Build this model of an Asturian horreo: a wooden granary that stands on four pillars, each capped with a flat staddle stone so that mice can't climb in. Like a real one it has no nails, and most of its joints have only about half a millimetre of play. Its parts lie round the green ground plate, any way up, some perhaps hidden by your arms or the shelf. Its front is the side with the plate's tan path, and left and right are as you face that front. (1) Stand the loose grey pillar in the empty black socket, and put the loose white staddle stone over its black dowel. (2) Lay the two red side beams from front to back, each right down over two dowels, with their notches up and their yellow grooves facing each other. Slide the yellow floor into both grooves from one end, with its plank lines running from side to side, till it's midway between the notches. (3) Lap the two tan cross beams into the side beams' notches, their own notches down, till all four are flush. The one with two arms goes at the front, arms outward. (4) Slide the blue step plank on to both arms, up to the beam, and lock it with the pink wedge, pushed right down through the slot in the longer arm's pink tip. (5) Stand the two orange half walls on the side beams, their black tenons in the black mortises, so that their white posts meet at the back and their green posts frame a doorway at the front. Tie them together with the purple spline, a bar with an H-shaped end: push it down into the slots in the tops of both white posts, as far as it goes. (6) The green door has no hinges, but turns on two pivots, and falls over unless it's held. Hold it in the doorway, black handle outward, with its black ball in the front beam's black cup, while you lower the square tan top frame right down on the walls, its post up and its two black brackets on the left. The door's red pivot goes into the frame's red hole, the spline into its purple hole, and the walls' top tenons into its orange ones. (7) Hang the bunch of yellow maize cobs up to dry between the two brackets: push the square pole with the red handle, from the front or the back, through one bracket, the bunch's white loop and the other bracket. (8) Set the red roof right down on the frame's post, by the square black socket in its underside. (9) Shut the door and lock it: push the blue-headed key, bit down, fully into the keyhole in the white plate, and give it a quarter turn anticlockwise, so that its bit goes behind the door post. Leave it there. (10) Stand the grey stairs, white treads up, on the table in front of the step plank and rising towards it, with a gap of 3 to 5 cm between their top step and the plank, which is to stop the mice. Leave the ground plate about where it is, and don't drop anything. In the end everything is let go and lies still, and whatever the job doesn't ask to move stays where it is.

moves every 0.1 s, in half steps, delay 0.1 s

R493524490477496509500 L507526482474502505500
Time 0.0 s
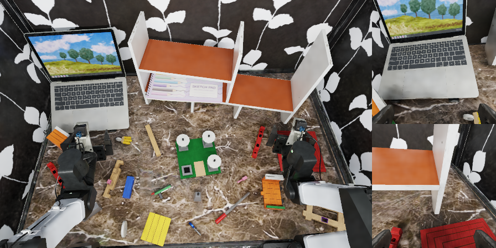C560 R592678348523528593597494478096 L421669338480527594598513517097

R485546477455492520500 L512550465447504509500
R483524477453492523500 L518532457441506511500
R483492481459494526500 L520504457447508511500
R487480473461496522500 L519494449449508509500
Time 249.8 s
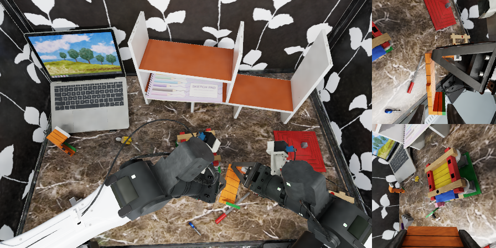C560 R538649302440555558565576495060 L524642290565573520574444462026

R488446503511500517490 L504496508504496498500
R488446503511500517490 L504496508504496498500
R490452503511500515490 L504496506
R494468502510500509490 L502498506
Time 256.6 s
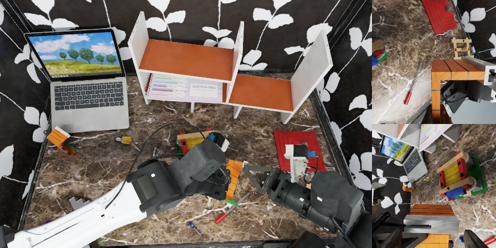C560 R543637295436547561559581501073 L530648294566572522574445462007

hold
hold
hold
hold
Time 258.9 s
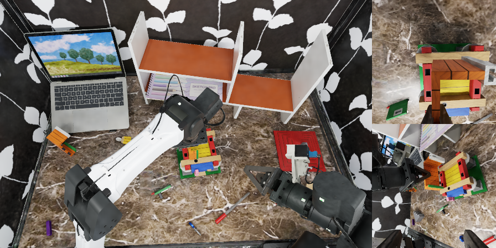C560 R544637295436547561559580501073 L502666330500597526599496516007

L478530497493496512494
L480528497493496512494
L484526495493496510494
L490520495496498508494
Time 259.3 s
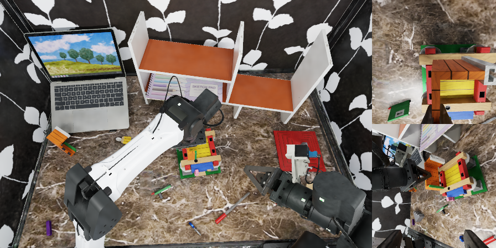C560 R544637295436547561559580501073 L501668330497597525599499517007

L494514496
L496506498
hold
hold
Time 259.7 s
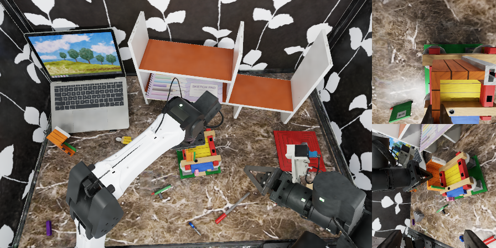C560 R544637295436547561559580501073 L500670330495597524598501518007

hold
L502502498
L500506498
L500504498
L502504498
hold
L504498500
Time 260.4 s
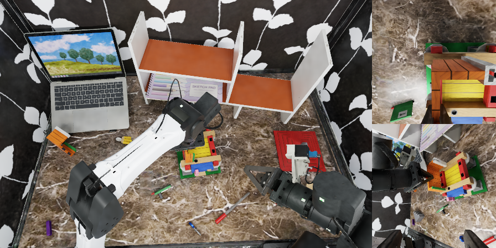C560 R544637295436547561559581501073 L499671329494597523598502518007

L504498500
hold
L504498500
L502496500
L502496500
L502496500
L502496500
L502496500
hold
L502496500
L504494502504500498494
L504494502
L504494502
L502492500
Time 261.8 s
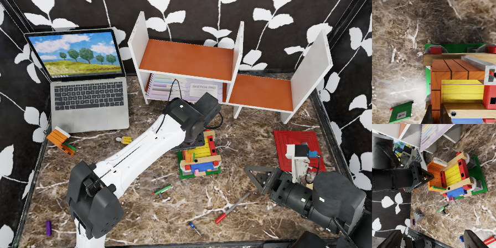C560 R544637295436547561559581501073 L500671330494597524598502518007

L502492500
L502492500
L502492500
L502492498
L502494498
L502494498
L502494498
L500492500
L500494500
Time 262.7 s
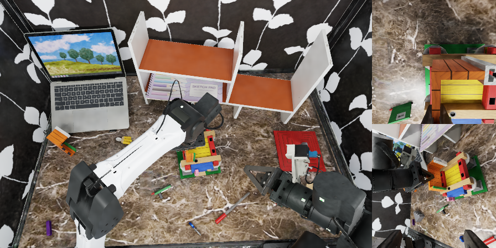C560 R544637295436547561559581501073 L500671330494597525598501518007

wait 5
L498502500
L498502502
L498504502
L498506502
L498506502
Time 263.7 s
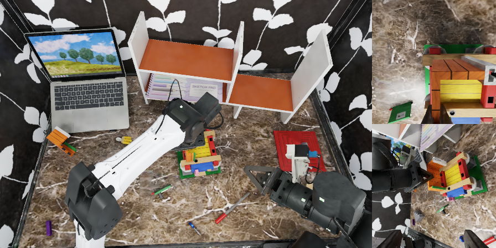C560 R544637295436547561559581501073 L500671330495597525598501518007

L498508502
L498506502
L498510502
L498510502
